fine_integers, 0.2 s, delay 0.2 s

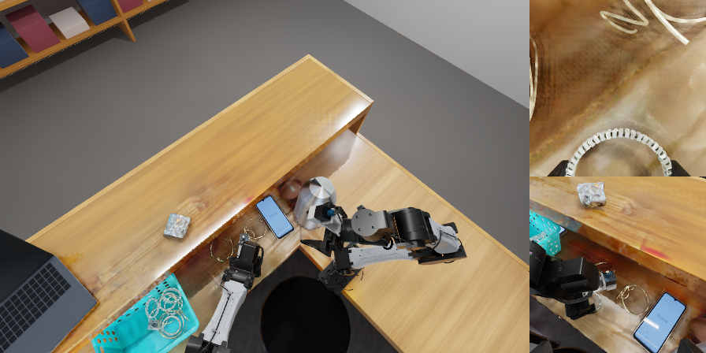R 146 -204 386, 72 47 -52, 54 -84 -1, 79. L 247 -46 29, 28 -22 -93, -65 -76 -1, 62. Camera 68 21 1092, 34 -30 -89, -67 -75 0
14641,-20369,38568,-24140,-7035,-13586,7852,24726,-4562,2874,27980,-10275,5312,6248

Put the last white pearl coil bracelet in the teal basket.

14642,-20366,38561,-24153,-7038,-13567,7932,25084,-5037,5745,27708,-10043,5879,5744
